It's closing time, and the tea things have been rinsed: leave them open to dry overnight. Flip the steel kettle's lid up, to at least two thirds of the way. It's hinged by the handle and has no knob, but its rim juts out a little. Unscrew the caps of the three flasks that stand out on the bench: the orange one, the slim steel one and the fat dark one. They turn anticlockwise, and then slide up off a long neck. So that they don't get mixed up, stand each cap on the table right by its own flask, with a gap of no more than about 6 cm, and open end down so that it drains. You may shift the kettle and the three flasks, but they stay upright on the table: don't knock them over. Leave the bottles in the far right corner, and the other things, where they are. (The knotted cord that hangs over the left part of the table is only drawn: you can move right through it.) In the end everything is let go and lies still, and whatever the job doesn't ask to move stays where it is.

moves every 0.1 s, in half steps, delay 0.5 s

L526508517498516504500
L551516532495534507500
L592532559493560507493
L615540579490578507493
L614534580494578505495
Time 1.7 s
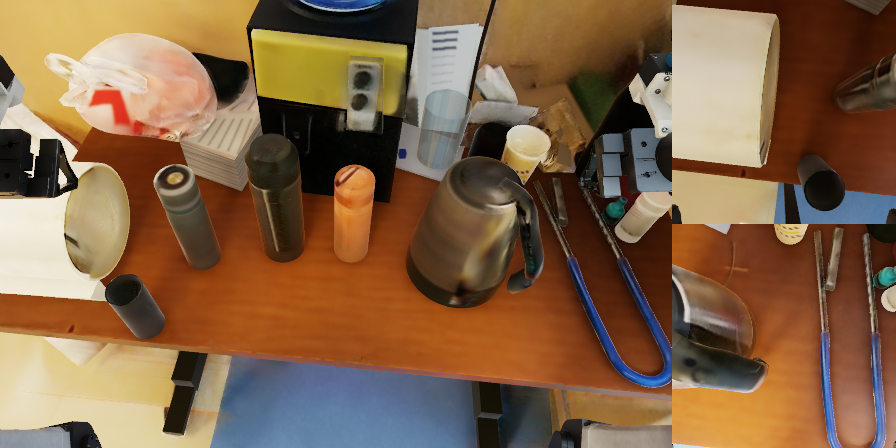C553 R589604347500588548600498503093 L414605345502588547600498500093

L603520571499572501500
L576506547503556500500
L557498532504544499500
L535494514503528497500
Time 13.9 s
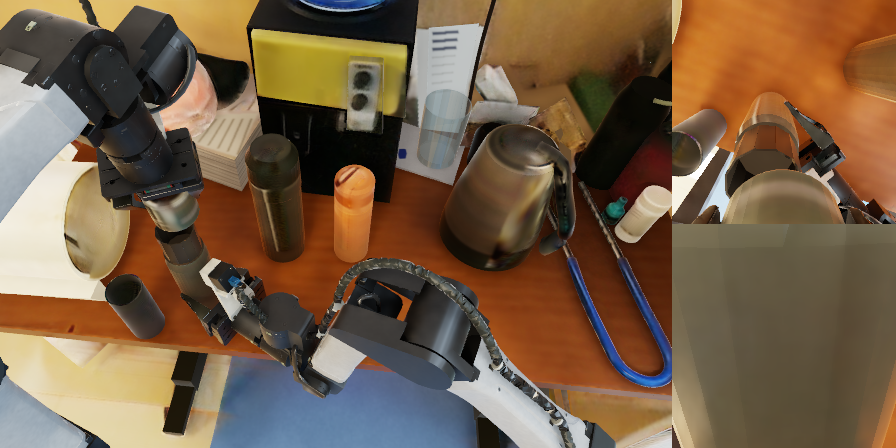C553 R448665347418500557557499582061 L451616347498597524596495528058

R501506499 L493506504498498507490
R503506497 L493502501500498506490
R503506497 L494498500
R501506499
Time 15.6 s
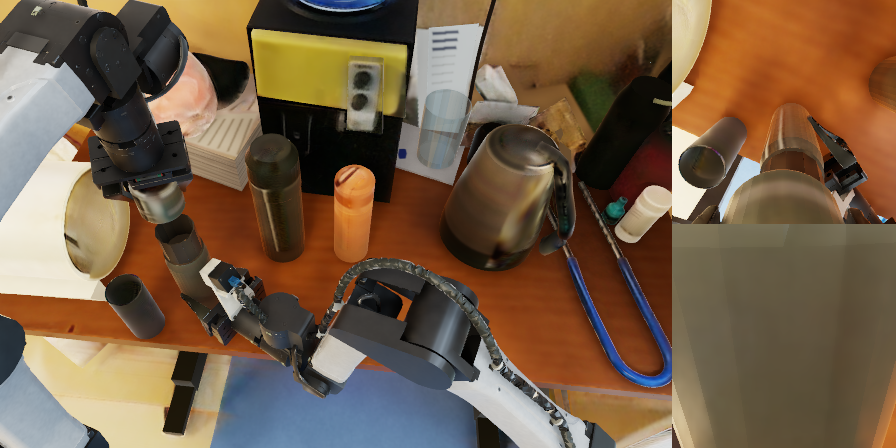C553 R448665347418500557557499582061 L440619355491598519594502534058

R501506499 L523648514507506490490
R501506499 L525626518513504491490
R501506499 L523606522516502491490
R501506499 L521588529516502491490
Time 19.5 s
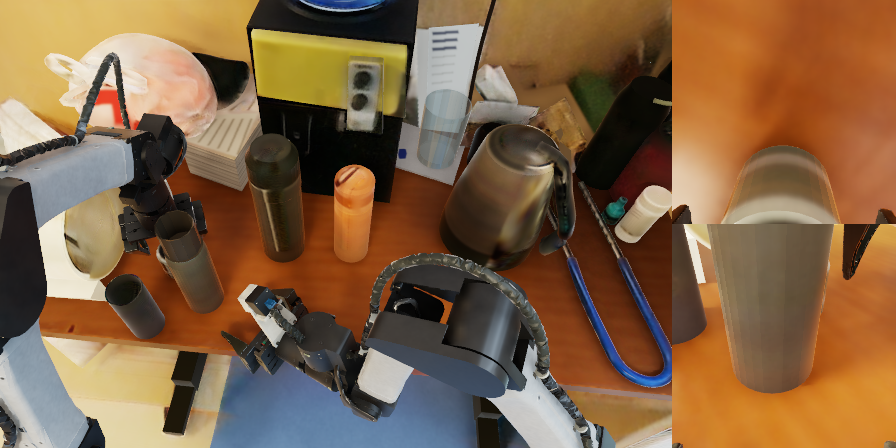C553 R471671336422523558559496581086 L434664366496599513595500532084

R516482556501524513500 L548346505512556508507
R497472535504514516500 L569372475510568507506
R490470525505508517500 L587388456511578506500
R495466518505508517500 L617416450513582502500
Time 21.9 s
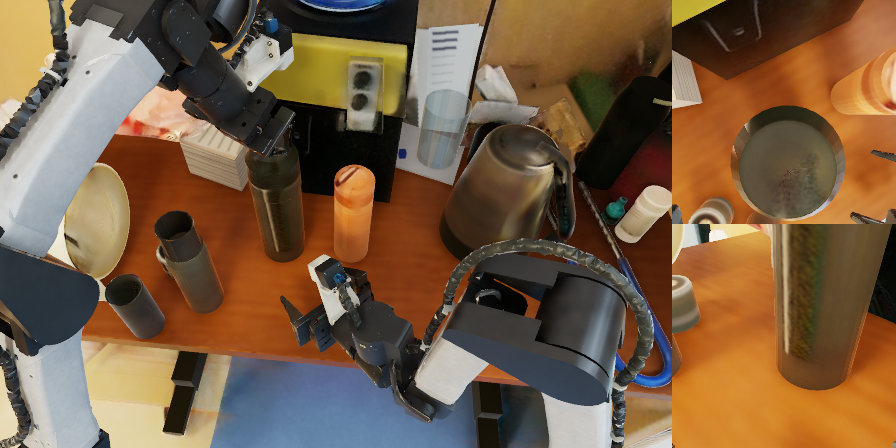C553 R492662345440521578579499561092 L478609371526589537581500442093

hold
hold
hold
hold
L501504501500516500500
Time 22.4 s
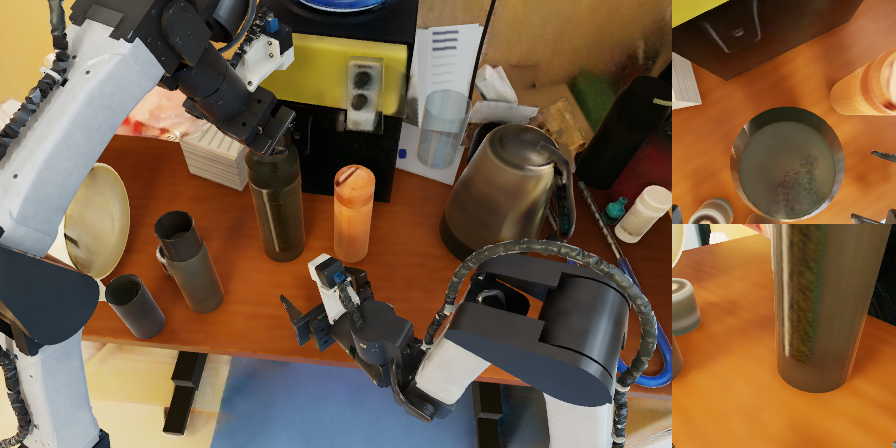C553 R492662345440521578579499561092 L478609371526589537581500442093

L501510504499534501500
L508530509499554501500
L509554516496566504500
L515576516494558503500
L523586514494546503500
L526582511496530501500
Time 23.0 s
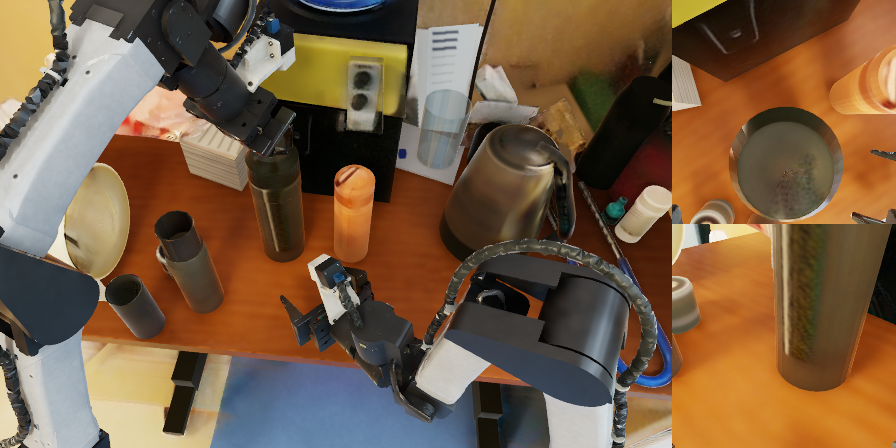C553 R492662345440521578579499561092 L479609370528589536578501437093

L525570515499516499500
L519554515502508496500
L514542509500504497500
L510524505
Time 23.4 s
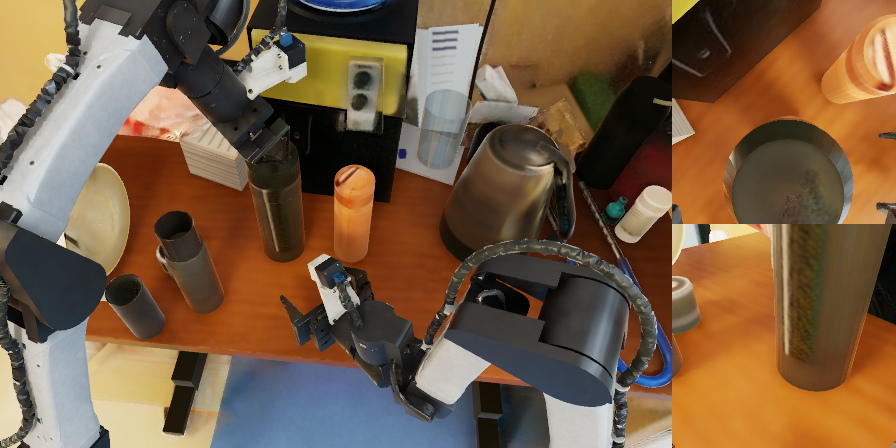C553 R492662345440521578579499561092 L480617373534590525558501419093

L507508502
L504506499502502496467
L503504494500502497467
L502502493499502499483
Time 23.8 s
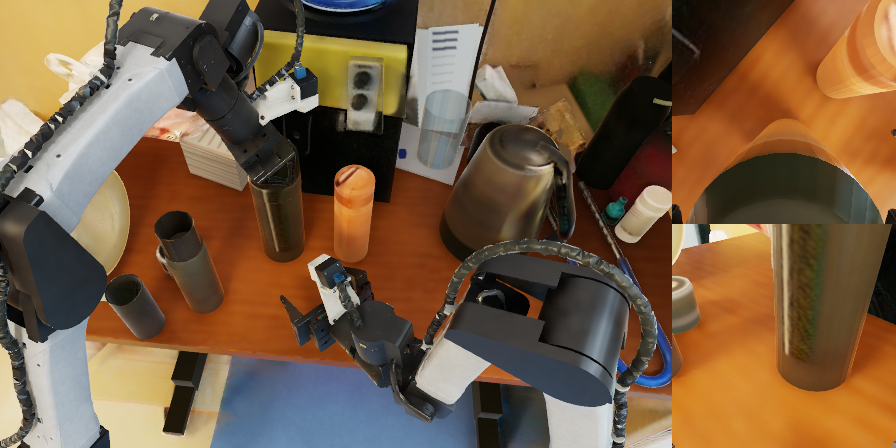C553 R492662345440521578579499561092 L481628375535591522553500415093

L500500494499502499485
L500500494499502499485
L500500494499500499485
L502500493
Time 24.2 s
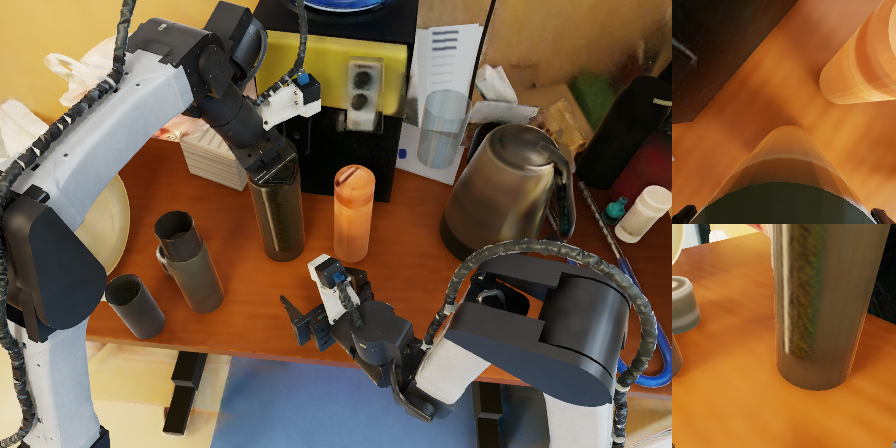C553 R492662345440521578579499561092 L482629376536590523553501415076

L500500494
L500500497
hold
L502490496
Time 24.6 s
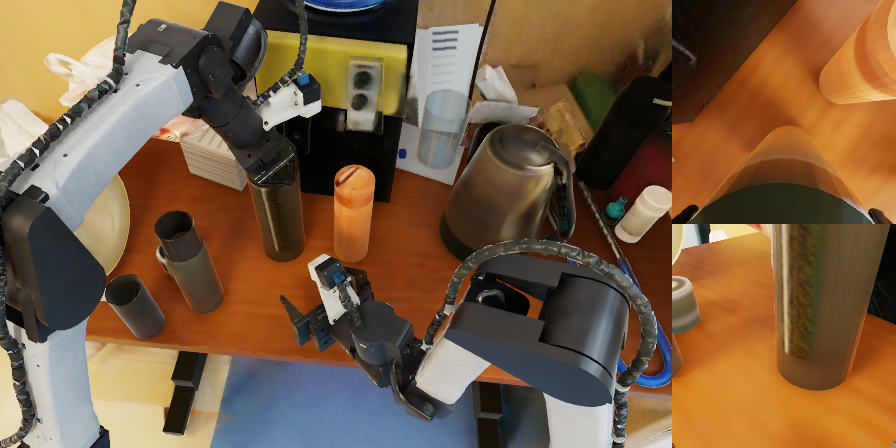C553 R492662345440521578579499561092 L482629376536590523553501415076

L502480496
L497460481499510499490
L493442469499520499490
L493446460503544497490
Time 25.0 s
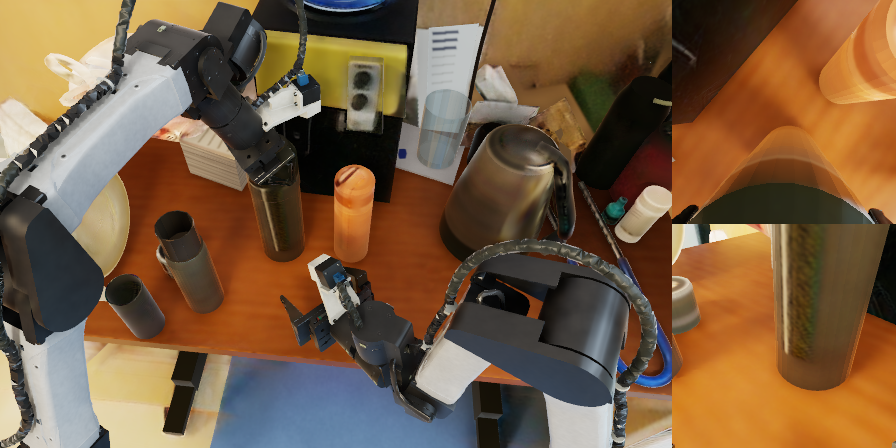C553 R492662345440521578579499561092 L482629375536590523553501415076

L493458454504564496490
L493482463504578496490
L490494474504584496490
L496508487503574494490
L500520492503562494490
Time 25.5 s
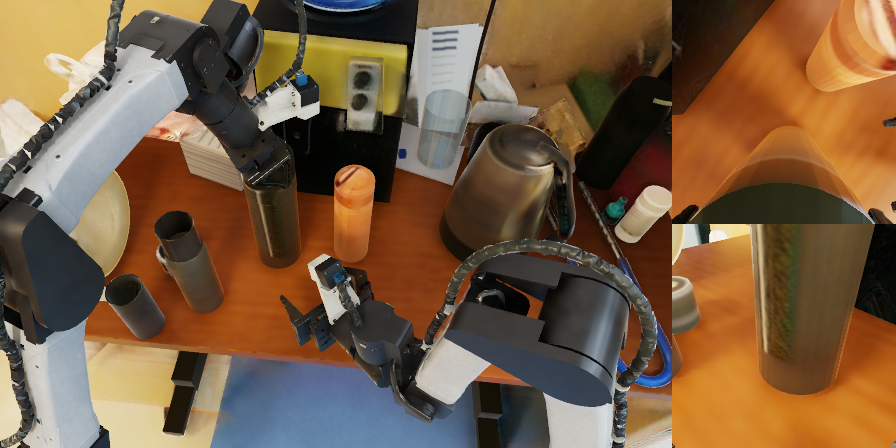C553 R492662345440521578579499561092 L481625371536591518548499412076

L502518490503540494490
L503508492502524493490
L503502494502512493490
L501496499502506493490
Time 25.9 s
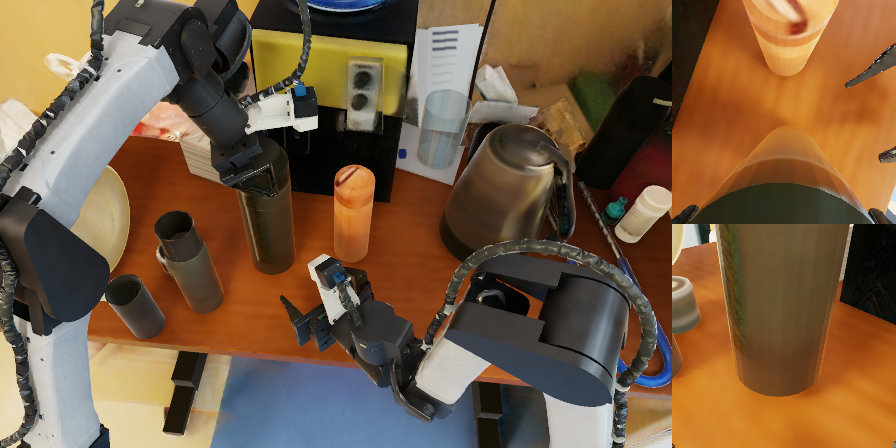C553 R492662345440521578579499561092 L480624366541591503511499401076

L501494499502504493490
L503494500500502494490
L503494500
L503494500
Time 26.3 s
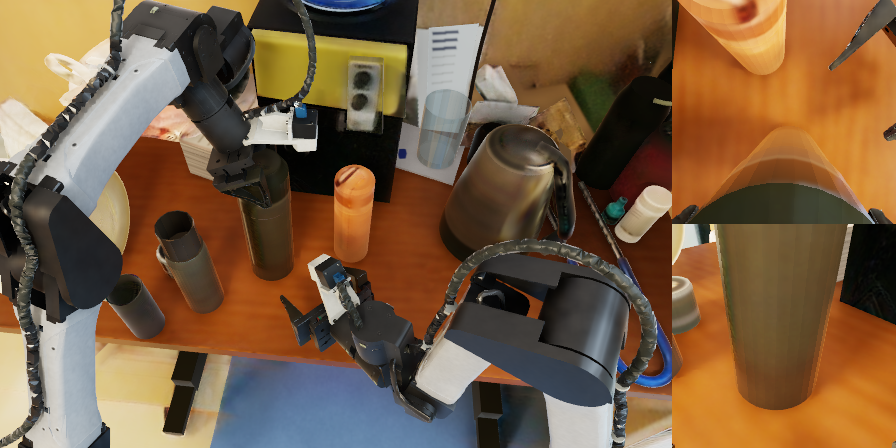C553 R492662345440521578579499561092 L480628365541591496495498400076

L503494500
L503494500
L501494501
L500494500
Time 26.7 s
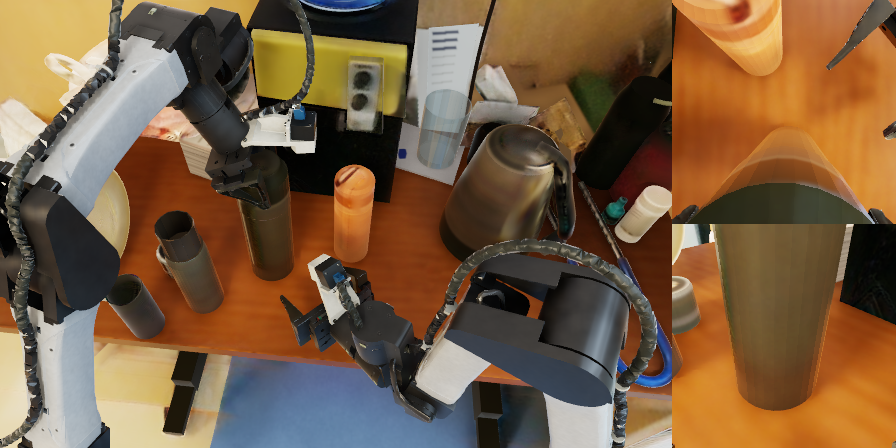C553 R492662345440521578579499561092 L480628365541591496494499400076

L499496501
L499496501
hold
hold
L501496501
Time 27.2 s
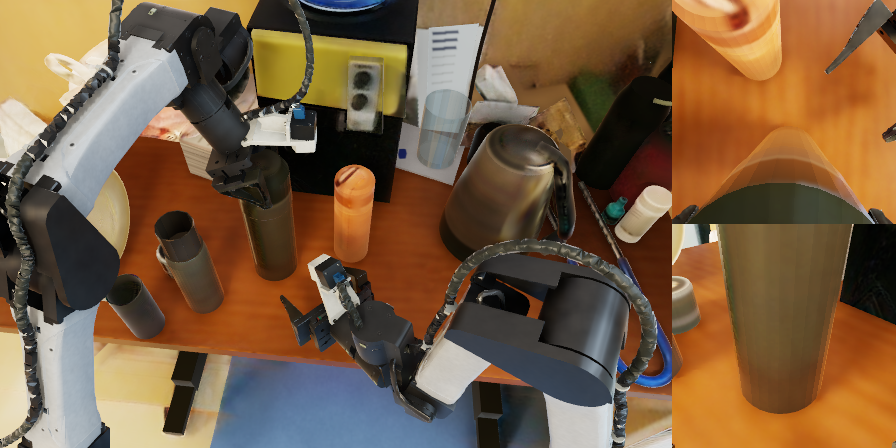C553 R492662345440521578579499561092 L480628365543590496493499400076

L500496503
L501496501
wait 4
R491502514506500503500 L500504500
R479502527508500506500 L500508500
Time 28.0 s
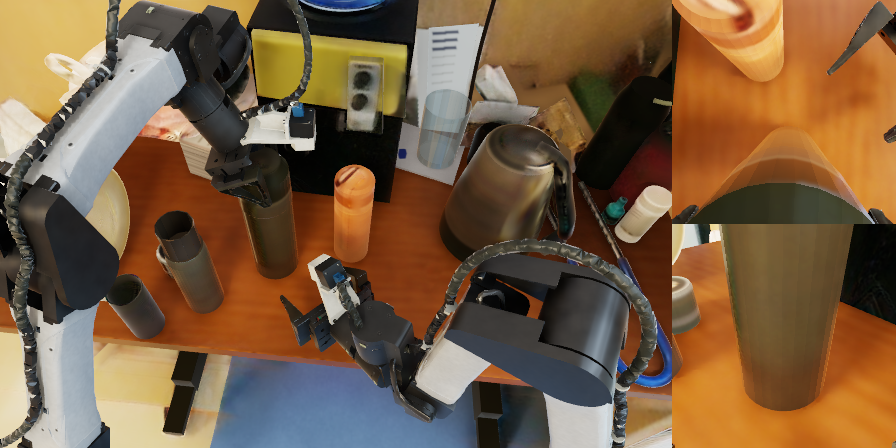C553 R492662345440521578579499561092 L480628365544590496493500400076

R462504551514500509500 L500508500
R452512560515500508500 L499508499
R446514566515498508500 L499508499
R446512566515498508500 L499508499
R451512559515498508500 L499508499
R455516552514498506500 L499508499
R467522535508496500500 L499508499
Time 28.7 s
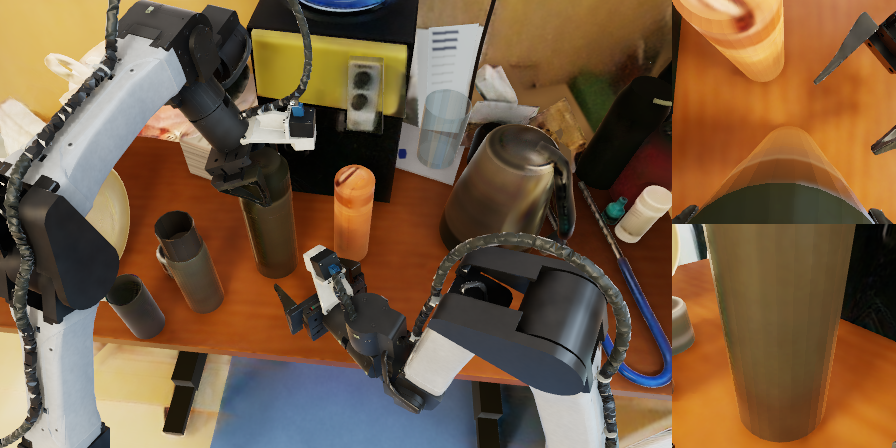C553 R488661353441514579580500560092 L480628365544590496493500400076

R476524524 L499506499
R488522511
R493526504
R497534500497498494468
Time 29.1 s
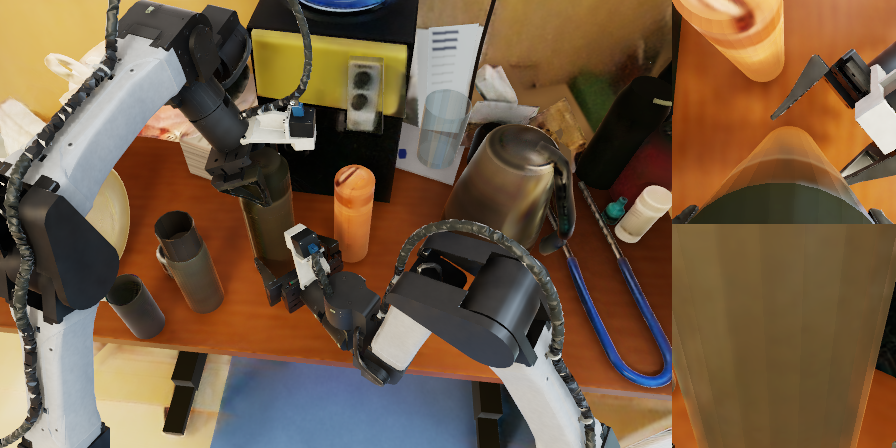C553 R479661364441504581581501559092 L480628365544590496493499400076

R499536499497500494468
R499534499497500494483
R500534500496500493484
R500534500496500493484
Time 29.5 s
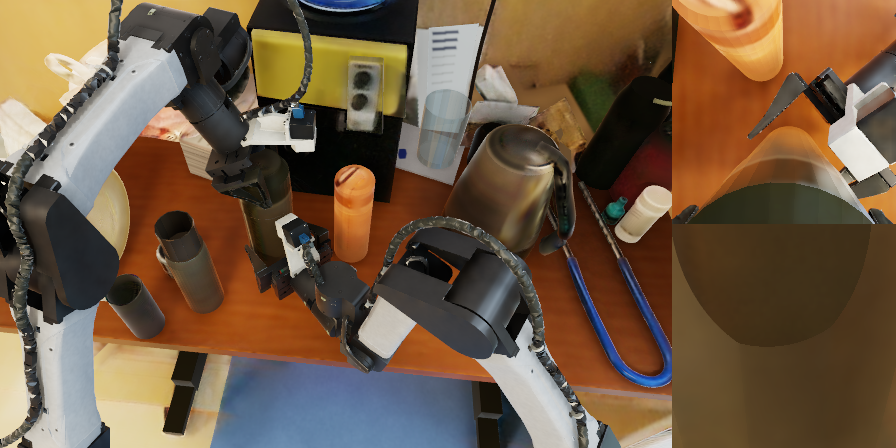C553 R477659367440500580580501560092 L480628365543590496493499400076

R501534499496500493484
R500534497495500491490 L499500499500486500490
R502534496495500491490 L499500499499472501490
R503534497493500490490 L500500503499448501490
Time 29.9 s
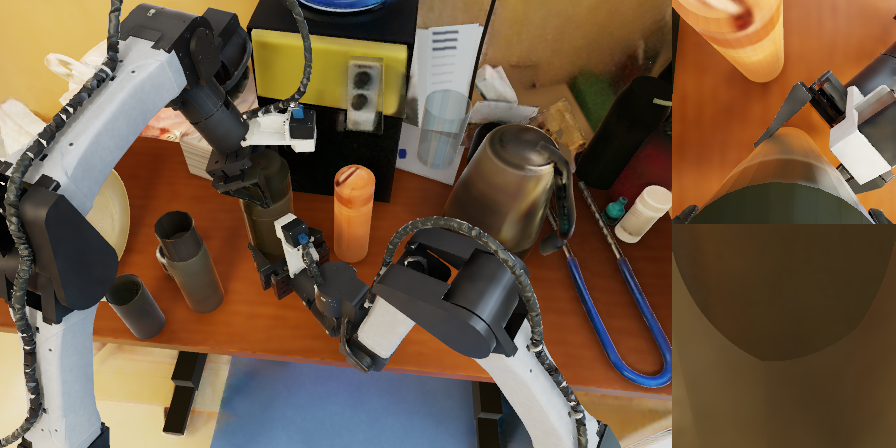C553 R476659367439499580580501561076 L480628365544590496493499400076

R502534496492500491490 L501500510499430501490
R503532497490500493490 L498500513497408503490
R504532499490502493490 L498500515497394503490
R504532499490502493490 L496498517496386501490
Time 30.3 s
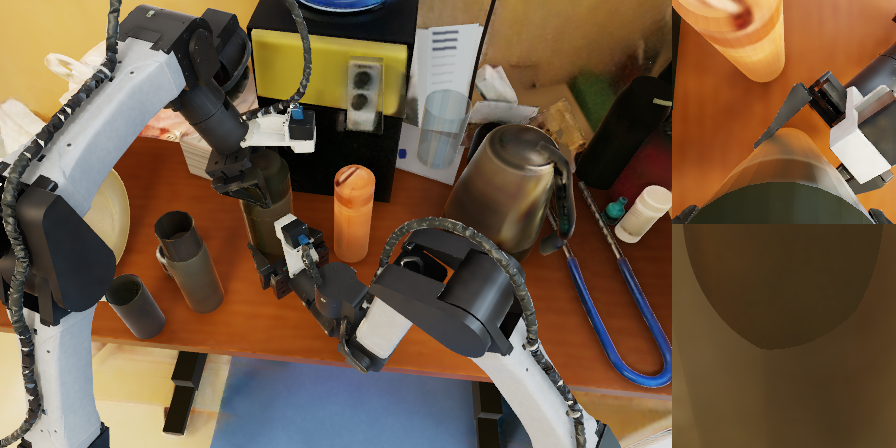C553 R476659367439497579579500561076 L480629365544590498495501400076

R504528499492502494490 L496498517496384501490
R506528500492502494490 L494496514496382501490
R506528500492502494490 L493496510497382503490
R506528500493502493490 L490494507499384501490
